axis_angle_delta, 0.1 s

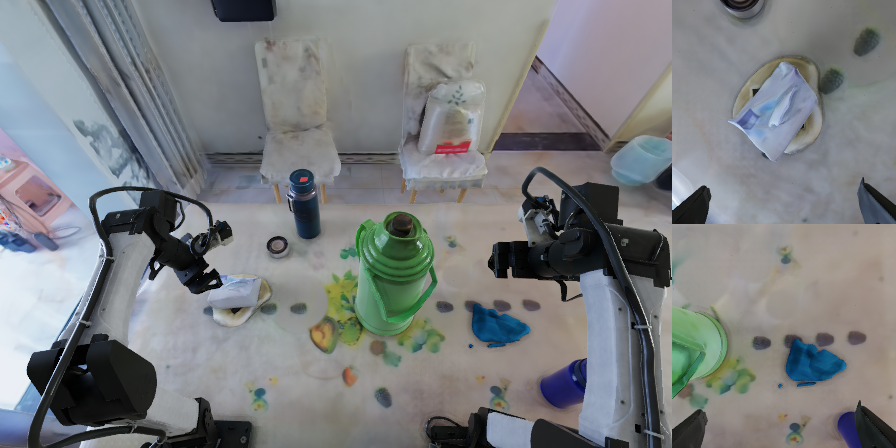R 275 -350 310, 48 -1 -88, -2 -100 1, 92. L 315 318 207, 23 -20 -95, -74 -67 -4, 92. Camera -63 -13 843, 63 3 -77, 2 -100 -2

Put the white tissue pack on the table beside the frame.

left position: 1.2 -1.3 -2.3; rotation: 0.04 0.06 -1.00 14.5
